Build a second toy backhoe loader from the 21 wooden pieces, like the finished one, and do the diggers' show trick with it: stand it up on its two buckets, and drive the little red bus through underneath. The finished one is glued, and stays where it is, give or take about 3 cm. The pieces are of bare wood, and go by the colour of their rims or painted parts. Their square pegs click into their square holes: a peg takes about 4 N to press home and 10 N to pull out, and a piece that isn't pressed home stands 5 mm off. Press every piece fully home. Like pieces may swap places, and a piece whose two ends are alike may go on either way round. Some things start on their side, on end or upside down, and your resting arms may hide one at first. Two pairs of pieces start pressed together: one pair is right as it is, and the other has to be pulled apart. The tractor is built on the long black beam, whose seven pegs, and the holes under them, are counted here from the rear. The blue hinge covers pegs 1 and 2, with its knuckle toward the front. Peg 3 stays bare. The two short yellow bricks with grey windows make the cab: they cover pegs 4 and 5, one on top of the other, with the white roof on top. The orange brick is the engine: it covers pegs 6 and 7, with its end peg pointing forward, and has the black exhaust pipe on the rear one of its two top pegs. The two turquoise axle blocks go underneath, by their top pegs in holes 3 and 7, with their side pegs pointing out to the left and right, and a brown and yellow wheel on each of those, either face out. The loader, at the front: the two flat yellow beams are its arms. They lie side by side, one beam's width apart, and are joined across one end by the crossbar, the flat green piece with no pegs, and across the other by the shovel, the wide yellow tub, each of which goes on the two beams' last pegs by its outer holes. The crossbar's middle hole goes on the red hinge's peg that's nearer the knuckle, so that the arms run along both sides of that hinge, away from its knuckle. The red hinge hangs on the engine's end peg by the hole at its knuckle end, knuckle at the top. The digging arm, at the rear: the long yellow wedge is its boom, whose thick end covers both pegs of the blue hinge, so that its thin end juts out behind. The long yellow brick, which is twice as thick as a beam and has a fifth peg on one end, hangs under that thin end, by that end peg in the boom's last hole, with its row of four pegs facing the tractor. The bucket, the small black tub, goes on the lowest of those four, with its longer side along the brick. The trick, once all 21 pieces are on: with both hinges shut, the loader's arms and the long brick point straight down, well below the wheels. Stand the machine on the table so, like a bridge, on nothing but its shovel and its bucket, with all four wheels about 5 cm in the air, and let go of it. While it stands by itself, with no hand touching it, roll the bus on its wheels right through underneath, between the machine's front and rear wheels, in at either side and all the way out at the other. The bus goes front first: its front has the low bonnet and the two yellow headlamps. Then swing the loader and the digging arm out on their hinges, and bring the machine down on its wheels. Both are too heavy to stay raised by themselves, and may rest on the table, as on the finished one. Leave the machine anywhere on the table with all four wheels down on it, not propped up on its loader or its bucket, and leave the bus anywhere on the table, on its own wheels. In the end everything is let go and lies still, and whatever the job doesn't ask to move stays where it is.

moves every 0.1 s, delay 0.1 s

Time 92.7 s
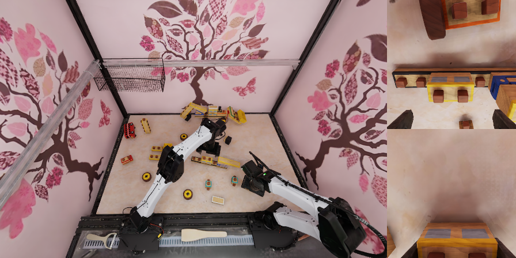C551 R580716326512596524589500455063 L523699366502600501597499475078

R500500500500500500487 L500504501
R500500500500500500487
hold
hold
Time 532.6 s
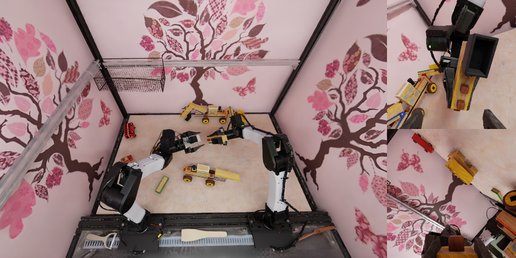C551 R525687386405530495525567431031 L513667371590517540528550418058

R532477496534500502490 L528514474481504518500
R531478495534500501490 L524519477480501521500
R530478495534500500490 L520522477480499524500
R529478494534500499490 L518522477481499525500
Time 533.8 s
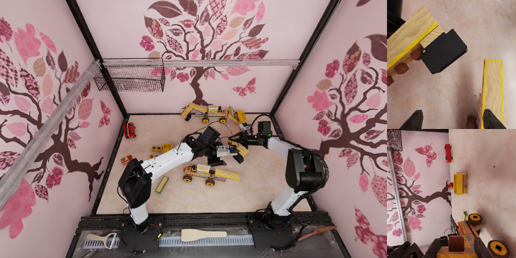C551 R554679378408529525531595506031 L544676345563577508492517402058

R523489486533500492490 L500525471490504533500
R522491486532500491490 L498524470491504533500
R522493485532501490490 L496522469492505533500
R522494485532501489490 L489524475493503528500
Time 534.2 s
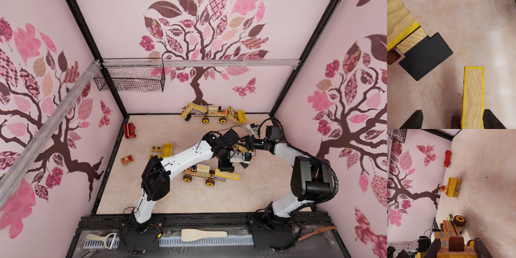C551 R562678373410528534539587531031 L552681338543590500482508402058

R521494485532501489490 L483527482494501522500
R520494486531500488490 L476522489495499517500
R519496485531500487490 L480512495497498512500
R518498484530500486490 L483506498498498509500
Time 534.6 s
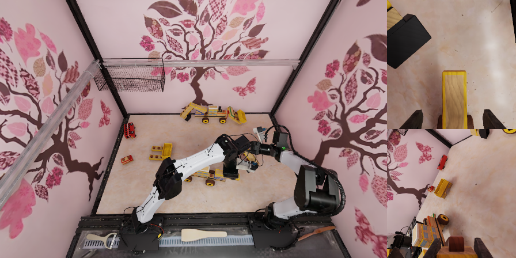C551 R567678369414528542547573549031 L552687333531595496478503403058

R517501483529501486490 L485505498498498507500
R516503484528501485490 L487505499498498507500
R516504484527501485490 L487505498498498506500
R511501490521500489490 L489504498498498506500
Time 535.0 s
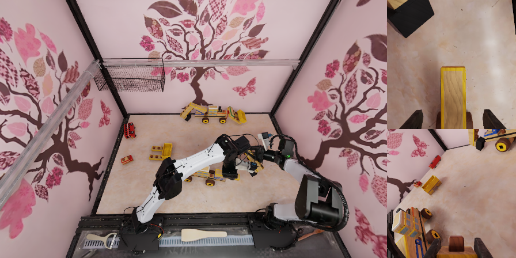C551 R573680362419527551558549565031 L551687332528596496478502402058

R509501491519500489490 L492502499498498504500
R508501491517500490490 L494502500499499503500
R509502489516501490490 L498500501
R507500492513501492490 L500498502
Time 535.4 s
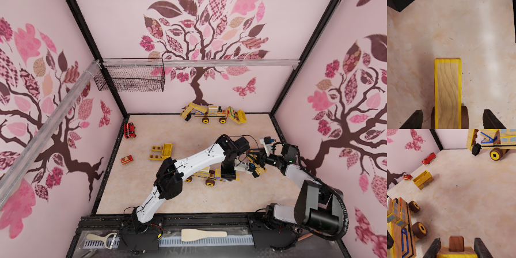C551 R575682360421527555561534571031 L548688332524597494479500402058

R505500494511501493490 L501498502
R504501494510501494490
R505502493510501493490
R506502493510501493490
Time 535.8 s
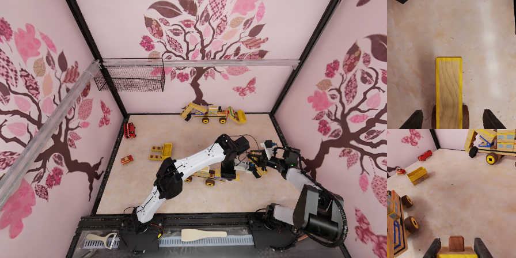C551 R577683357424527558564522574031 L548688332524597495479500402058

R506502493511501493490
R504502494508501495490
R502500496505500497490
R501498499504500498490
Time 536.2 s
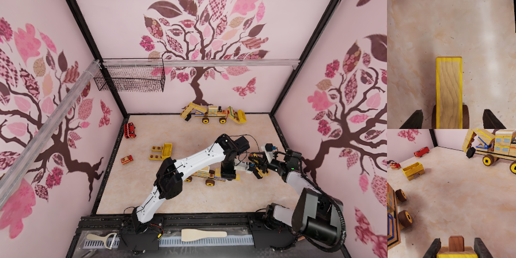C551 R578684356425527561565513575031 L548688332524597495479500402058

R502497499
R502497499
R501497499
R500498499
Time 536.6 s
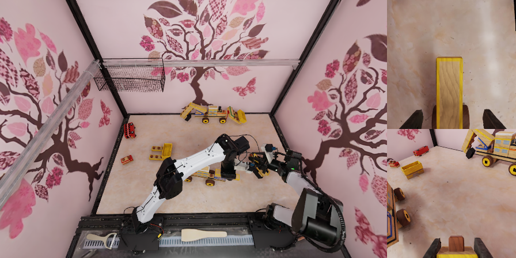C551 R578684356426527561565511575031 L548688332524597495479500402058

hold
hold
hold
hold
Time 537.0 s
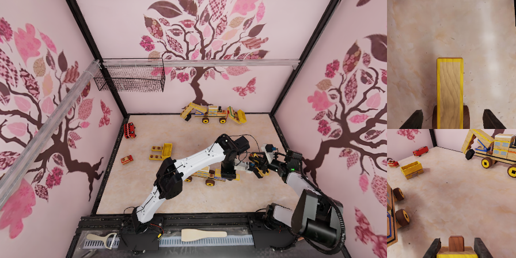C551 R578684355426526562566510575031 L549688332524597495479500402058

hold
hold
L500504501499499500500
L501508503
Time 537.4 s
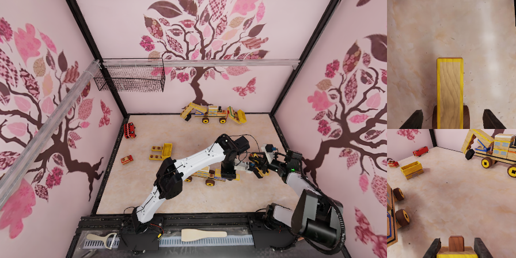C551 R578684355426526562566510575031 L549688332524597495479500402058

L502513502
L503517500
L503519498
L504517497
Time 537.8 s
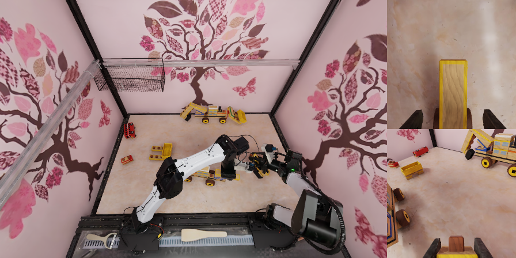C551 R578684355426526562566510575031 L549691333525597495480500402058

L504513496
L504512497
L503512497
L502512497
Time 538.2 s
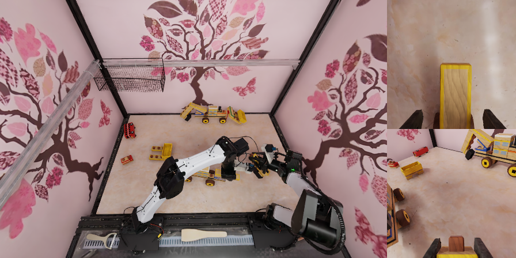C551 R578684355426526562566510575031 L550693334525597496481501402058

L501511497
L501509497
L501508496
L500507496
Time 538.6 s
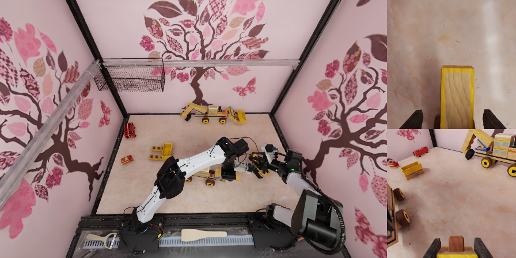C551 R578684355426526562566510575031 L550694334526597496481501402058

L500508496
L500508496
L500508496
L500507496
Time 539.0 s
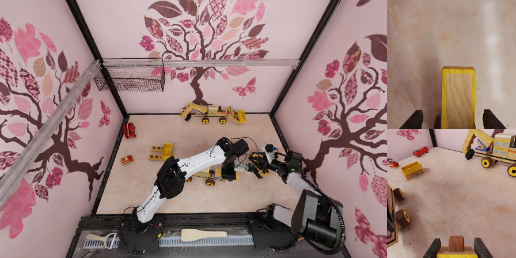C551 R578684355426526562566510575031 L550695334525597496481500402058

L500504496
L501501497500501500460
L501501497500501500460
L501500497500501500476
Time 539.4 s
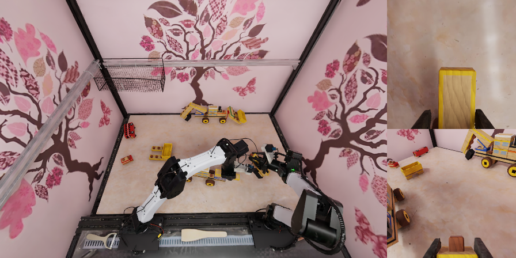C551 R578684355426526562566510575031 L550696333525597495481500402031

L500500498500501500487
L500500498500501500487
L500500498500501500487
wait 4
L500492501500500496490
L500485502500499493490
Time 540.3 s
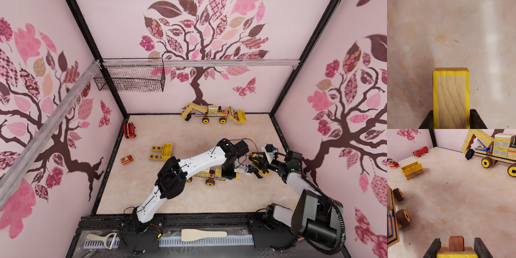C551 R578684355426526562566510575031 L550696333525597495481500402031

L500484502500499491490
L500483503499499490490
L500482503498500489490
L501481502497500488490
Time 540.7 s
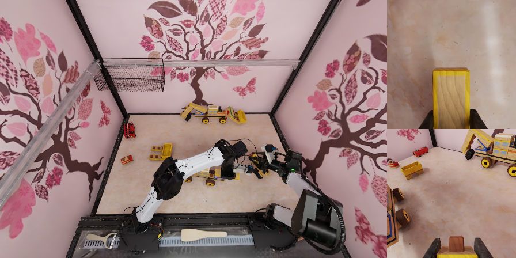C551 R578684355426526562566510575031 L550695333530595496481502402031

L501480502497500487490
L501479502497500486490
L500478501497501485490
L500477502497501484490
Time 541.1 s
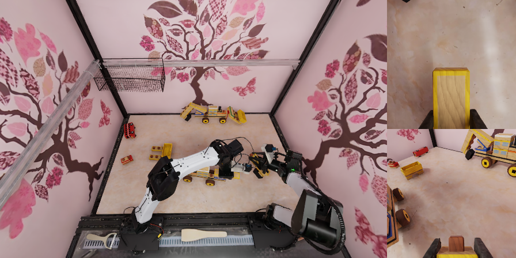C551 R578684355426526562566510575031 L549694333539592495481502402031

L500477502496501483490
L500476502496501483490
L499476502496501482490
L499475501497501481490
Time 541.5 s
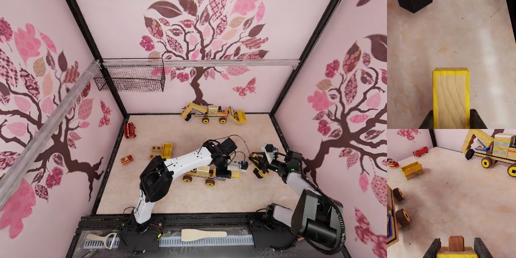C551 R578684355426526562566510575031 L548692333550586492481502402031

L498474501497501480490
L499474502497501480490
L499475502496501480490
L500475502496501479490
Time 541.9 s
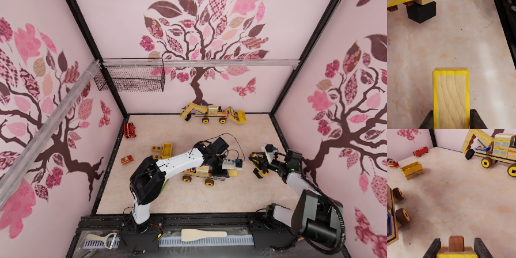C551 R578684355426526562566510575031 L546689334562578490481502402031

L499475502496501479490
L499475502496502479490
L499475502496502480490
L499476502497502481490
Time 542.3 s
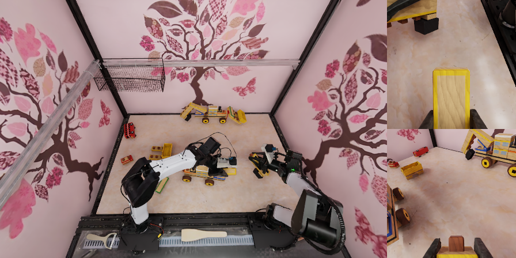C551 R578684355426526562566510575031 L544687334574567487481502402031

L499477501497501482490
L498477502498501482490
L498480502497501483490
L498483503497501485490
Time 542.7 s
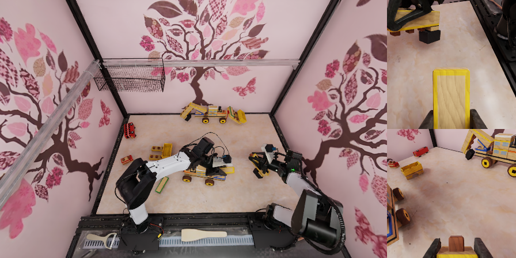C551 R578684355426526562566510575031 L542685334582556486482502402031

L498485502497501486490
L496488502497501488490
L495490502497501489490
L495491502497501490490
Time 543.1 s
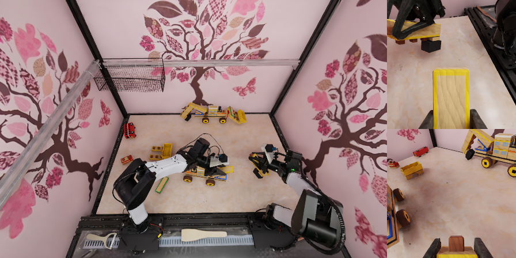C551 R578684355426526562566510575031 L542684335587546484481502402031

L495493501497501491490
L494495502497501491490
L495496502498500494490
L496496502498500496490
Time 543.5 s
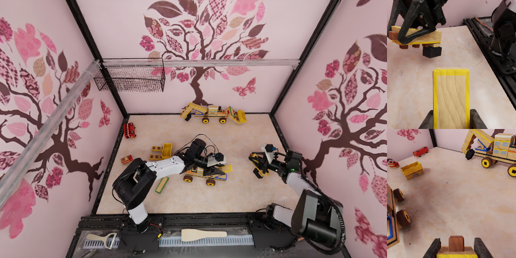C551 R578684355426526562566510575031 L541684335591539483481501402031

L497497501
L497497502
L497497502
L497498502
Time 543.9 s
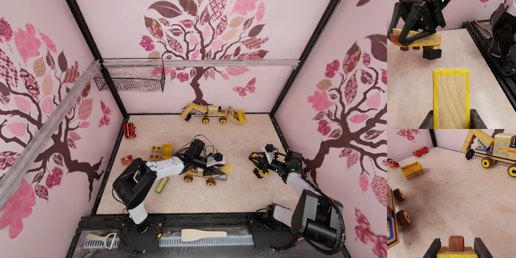C551 R578684355426526562566510575031 L541684335591537483481501402031

L498498501
L498498500
L499498500
L499498500
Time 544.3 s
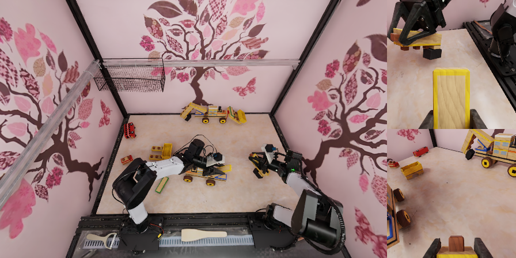C551 R578684355426526562566510575031 L540684335591537483481501402031

L500498500
L500498500
L500498500
L500498500
L500498499
L500498499
L500498499
R493496494503496500490 L501498499
R485492487505491500490 L500498499
R474492478507485500490 L501498500
R466494471507480501490 L501498500
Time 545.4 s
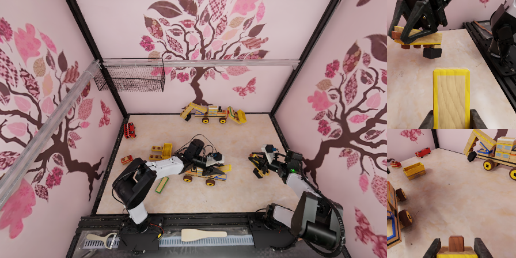C551 R576681353423524559562507578031 L540684335591536483481500402031

R472498476504484501490 L500498499
R472500474503483502490 L500498500
R469499471503482502490
R473500475502485502490 L500498500
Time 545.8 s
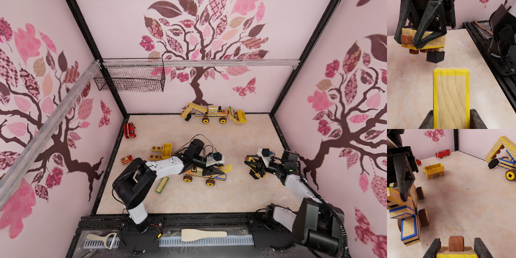C551 R567680346414521546547502588031 L540684335591536483481500402031

R472498473503483503490 L501498500
R473499473503483503490
R475499476502485503490
R477499478502487503490
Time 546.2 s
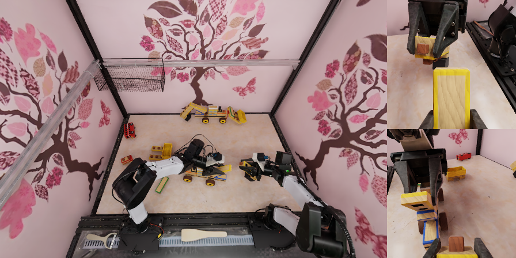C551 R559679339407517531532499595031 L540684335591536482481500402031

R480499481502489502490
R481499483502489502490
R487498490501492502490
R489501495499496502490
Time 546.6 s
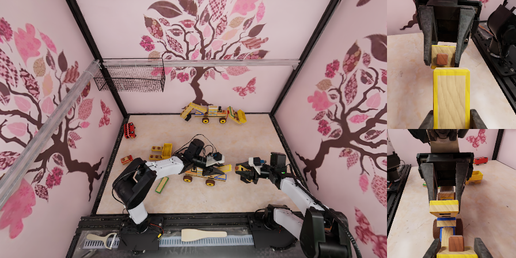C551 R554679334404515522522496598031 L540684335591537482481500402031

R489504499
R489505500
R490503505
R494501507
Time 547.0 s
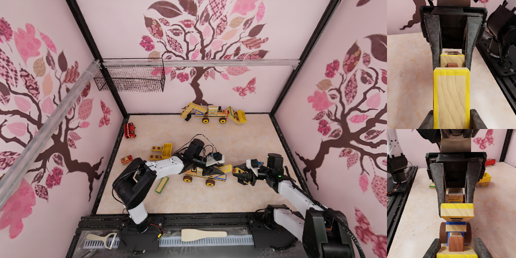C551 R551681332403513519518498598031 L540683335591537482481499402031

R496504507499502498490
R498507507497503497490
R498508506496503497490
R498507505497502497490
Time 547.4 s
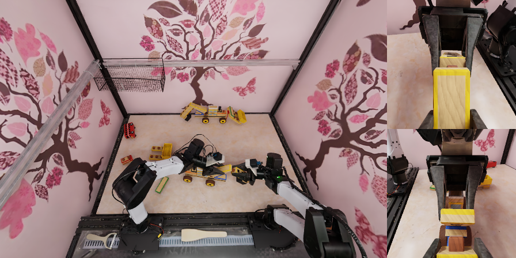C551 R550680332402513518518497598031 L540683335591537482481499402031

R497506505497502497490
R497505504498502497490
R497505504498502498490
R498504505498502498490
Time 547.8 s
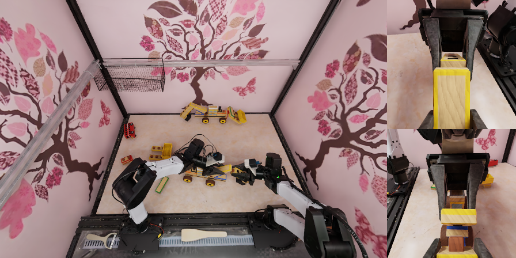C551 R549681332402513517517499599031 L540683335591537482481499402031

R498504505499502498490
R499505505498502497490
R499505505498502497490
R499505505498502497490
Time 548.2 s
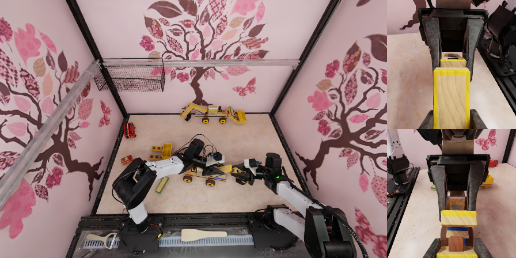C551 R549681332402513517517499599031 L540683335591537482481499402031

R499503504499502498490
R500501504
R500499503
R500498502
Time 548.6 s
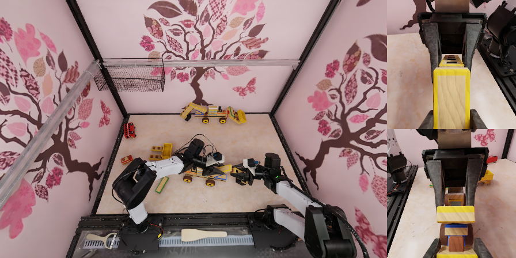C551 R549682333403516518519500598031 L540683335591537482481499402031

R500498502
R500497501
R500497501
R500497501
R500498500
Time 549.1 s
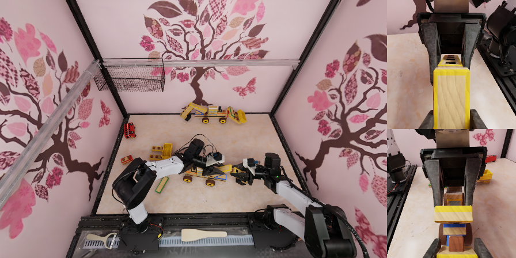C551 R549682333403516519519500598031 L540683335591537482481499402031

hold
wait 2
R501495501502501501490
R502490502503501501490
R500492501502501501490
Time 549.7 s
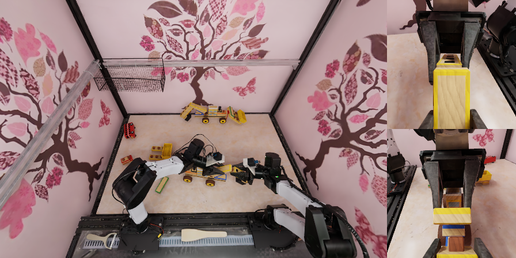C551 R549681334403515519519499598031 L540683335591537482481499402031

R498497499500500500490
R497501499498500500490
R497503499497500500490
R498504500
